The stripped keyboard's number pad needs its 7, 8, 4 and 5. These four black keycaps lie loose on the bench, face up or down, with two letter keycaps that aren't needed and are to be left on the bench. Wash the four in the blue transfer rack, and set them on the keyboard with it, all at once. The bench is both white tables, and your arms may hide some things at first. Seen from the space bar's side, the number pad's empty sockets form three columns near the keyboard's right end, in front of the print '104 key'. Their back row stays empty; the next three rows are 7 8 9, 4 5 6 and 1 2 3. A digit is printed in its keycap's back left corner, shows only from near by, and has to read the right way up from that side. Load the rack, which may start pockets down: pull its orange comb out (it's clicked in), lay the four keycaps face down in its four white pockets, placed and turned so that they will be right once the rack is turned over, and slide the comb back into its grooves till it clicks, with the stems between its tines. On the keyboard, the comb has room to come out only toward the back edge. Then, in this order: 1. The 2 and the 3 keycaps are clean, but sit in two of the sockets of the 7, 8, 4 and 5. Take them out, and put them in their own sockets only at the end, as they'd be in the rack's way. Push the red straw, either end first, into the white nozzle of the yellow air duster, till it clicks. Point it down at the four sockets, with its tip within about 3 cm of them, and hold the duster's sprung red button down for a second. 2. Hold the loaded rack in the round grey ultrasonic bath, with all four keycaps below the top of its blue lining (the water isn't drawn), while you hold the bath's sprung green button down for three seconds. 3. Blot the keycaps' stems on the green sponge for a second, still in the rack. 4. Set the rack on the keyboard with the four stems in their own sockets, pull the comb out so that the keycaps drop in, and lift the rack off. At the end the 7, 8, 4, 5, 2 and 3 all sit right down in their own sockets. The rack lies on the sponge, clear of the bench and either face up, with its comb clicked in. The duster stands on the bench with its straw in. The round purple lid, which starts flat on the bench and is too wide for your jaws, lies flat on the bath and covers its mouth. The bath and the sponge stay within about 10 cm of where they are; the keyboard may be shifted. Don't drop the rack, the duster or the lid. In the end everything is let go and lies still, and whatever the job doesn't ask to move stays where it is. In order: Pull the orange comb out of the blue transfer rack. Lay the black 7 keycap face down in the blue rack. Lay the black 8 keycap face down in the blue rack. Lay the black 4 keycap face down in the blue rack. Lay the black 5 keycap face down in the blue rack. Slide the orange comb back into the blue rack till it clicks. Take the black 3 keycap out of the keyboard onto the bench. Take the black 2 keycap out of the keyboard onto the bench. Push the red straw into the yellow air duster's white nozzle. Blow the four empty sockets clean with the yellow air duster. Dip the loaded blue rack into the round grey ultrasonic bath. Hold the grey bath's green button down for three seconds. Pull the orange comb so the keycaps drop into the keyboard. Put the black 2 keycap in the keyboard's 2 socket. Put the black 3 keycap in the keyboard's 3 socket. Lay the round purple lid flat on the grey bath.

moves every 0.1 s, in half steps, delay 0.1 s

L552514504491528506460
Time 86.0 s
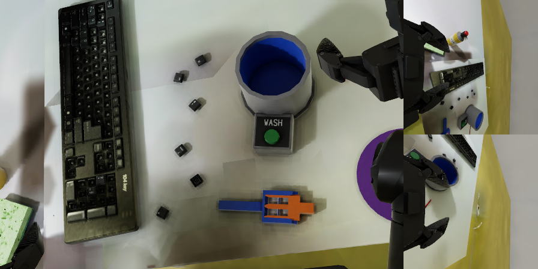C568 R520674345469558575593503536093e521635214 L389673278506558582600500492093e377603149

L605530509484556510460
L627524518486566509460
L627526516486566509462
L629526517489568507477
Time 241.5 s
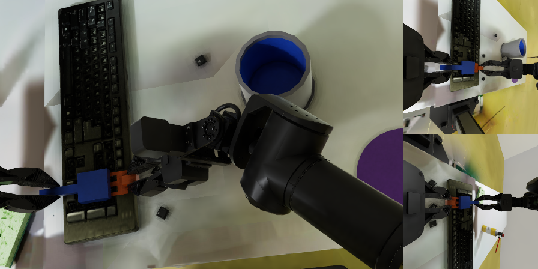C568 R426702294419558491489500599016e534626246 L392701291561579506511500401015e330599220

R525498502
R525496502
R526496504
R527498502
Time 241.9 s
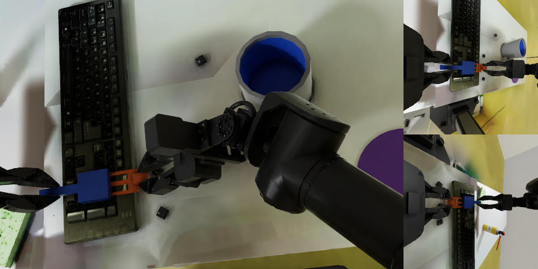C568 R431702295419558491489500599016e537625245 L392701291561579506511500401015e330599220

R527498502
R516500500
R506498501
hold
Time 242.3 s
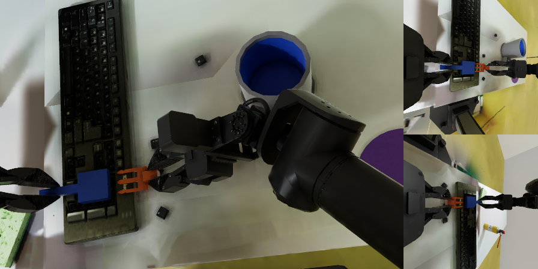C568 R434702296419558491489500599016e539625245 L392701291561579506511500401015e330599220

hold
R502496500 L500496500
R502492500 L500492502
R500490500 L502488501
R500490500 L502486501
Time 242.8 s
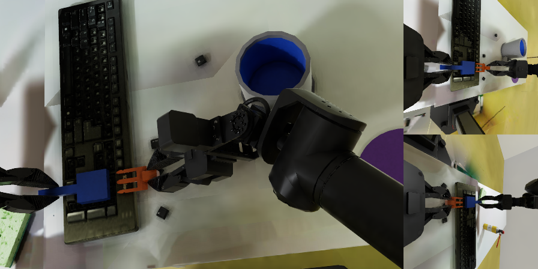C568 R434700296419558491489500599016e540624245 L392700291561579506511499401015e329598220

R500478500 L503474503
R502466500 L501462504
R500474500 L503472503
R500492500 L501488506
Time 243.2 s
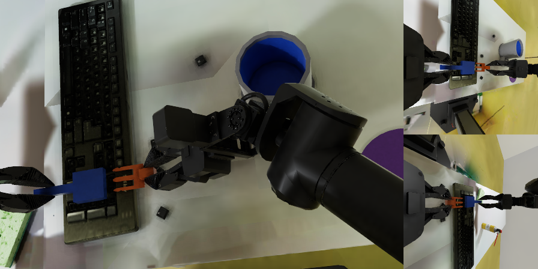C568 R434696296419558491489500599016e542623245 L392695291561579506511499401015e328596219

L503496503
L503496503
L503496503
L503496503
L503496503
L502496501
L500498502
hold
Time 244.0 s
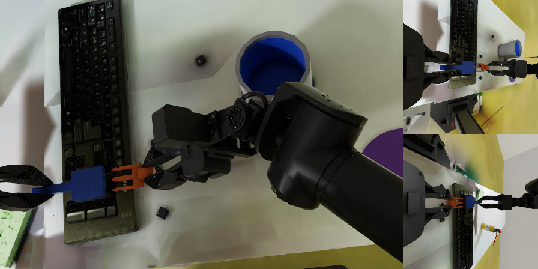C568 R434696295419558491489500599016e542623245 L392695291561579506511499401015e327595219

hold
R491504498
R483508496500498498490
R476506495
R477500499
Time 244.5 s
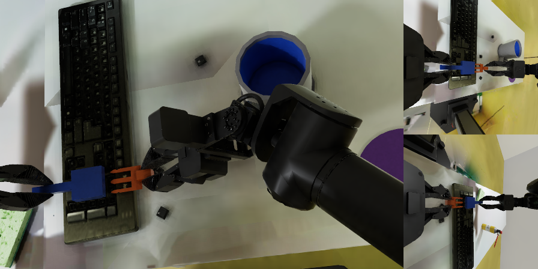C568 R431697295419559490488501599016e541624245 L392695291561579506511499401015e327595219

R484496500
R488492501
R486492501
R484494502
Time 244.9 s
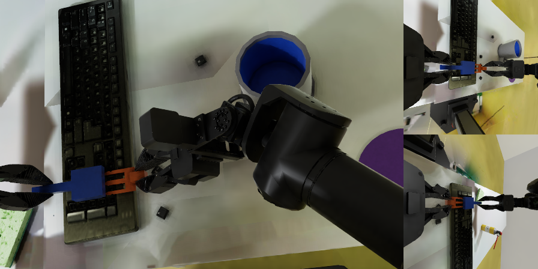C568 R429697294420559490488501599016e539624245 L392695291561579506511499401015e327595219

R482498500
R482498500
R485496499
R490496500 L506498499
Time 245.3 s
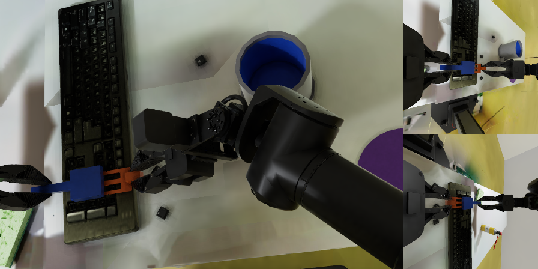C568 R428697294420559490489501599016e538625246 L391695291561579507511499401015e327595219

R490494500 L506498499
R490494500 L506498499
R490494500 L506498499
R490494500 L506498499
R489494498 L506498499
R489494498 L506498499
L492504500
L492504500
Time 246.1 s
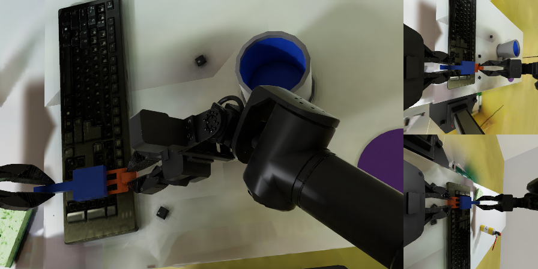C568 R427696294419559490488500599016e537625246 L393694291562578506511500401015e328595219

L492504500
L492504500
L490504500
R488498501 L490504500
R475498498 L492504502
R466496496500500498490 L492504502
R466496496501500496490 L492504500
R473496498 L492504500
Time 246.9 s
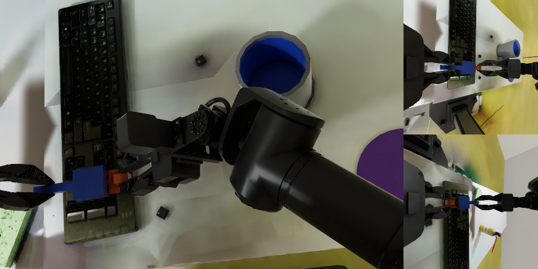C568 R421696294421560491489500599016e534626247 L393694291562578506511500401015e328595219

R481496498 L494504501
R485498499 L494504501
R486498501 L492504500
R485498499 L494504499
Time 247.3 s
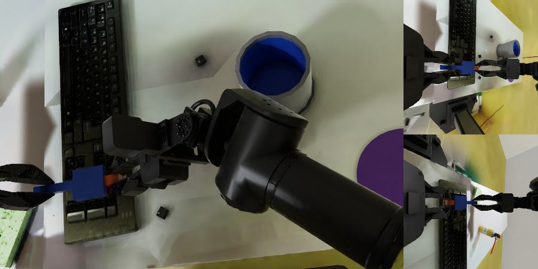C568 R419697293421561491489500599016e532627247 L392695291561579506511500401015e327595219

R484496500 L494504499
R485494499 L498502500
R489492498
R491492498
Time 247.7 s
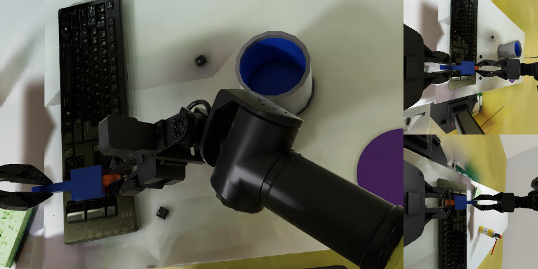C568 R418697294421561491489500599016e532627247 L392695291561579507511500401015e327595219

R491492498
R491492498
R491492498
R491492498
R491492498
R491492498
R491494498
R491494498
R493494497
R493494497
R493494497
R493494497
R493494497
R493494497
R514494499
R535494502
R555498506
R561504508 L489506498
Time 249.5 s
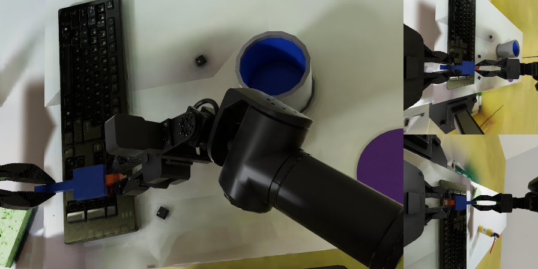C568 R422695293420559490488500599016e535626247 L394694291562578506510500401015e328595220

R564506512 L487506499
R566506509 L491504498
R545508508 L491504498
R523510503 L494502499
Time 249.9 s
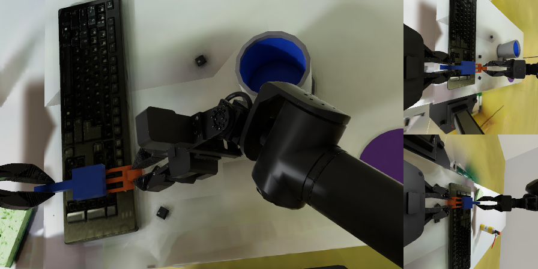C568 R431695295420559491488499599016e541624246 L393695291561579506511500401015e328595220

R514512499 L496500501
R514512499
R515512501
R515512501
R515512501
R515512501
R515512501
R513510501
R508508500
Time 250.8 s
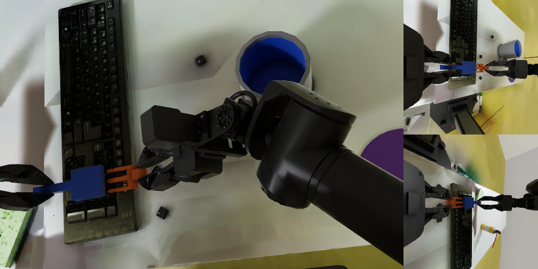C568 R432695295420560491488500599016e541623245 L392695291561579506511499401015e328595219

R504506501
R502502500
R500500500
hold
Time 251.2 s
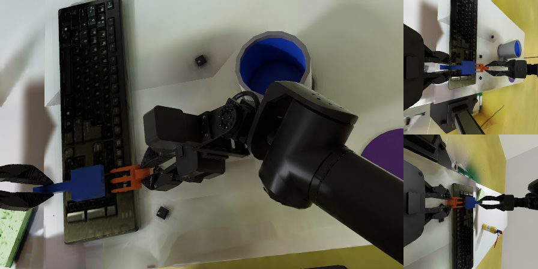C568 R433696295421560491489500599016e541623245 L392695291561579506511499401015e328595219

hold
R496494501
R492490500499498502490
R485490499
R482494502
R488496501
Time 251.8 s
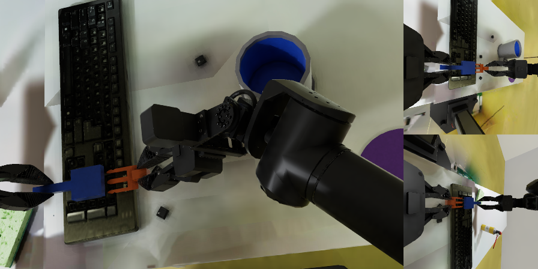C568 R431695295420559490488501599016e541623246 L392695291561579506511499401015e328595219

R494498501
R497498503
R497498503
R497498503
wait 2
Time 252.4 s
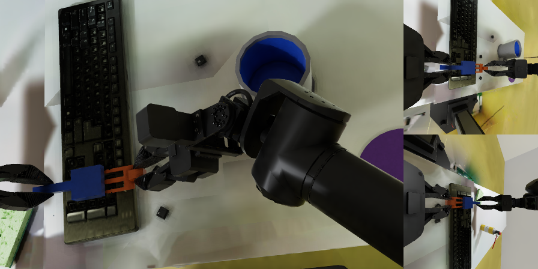C568 R430695295420559490488501599016e540624246 L392695291561579506511499401015e328595219

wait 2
R498500500
R498498500
R494498499
R489498498
R487498497
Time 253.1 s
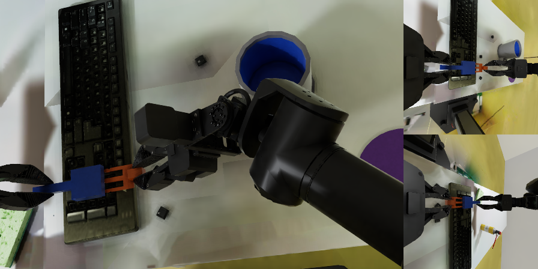C568 R429695295420560490488501599016e540624246 L392695291561579506511499401015e328595219

R487500499
R485500499
R485500497
R491500498
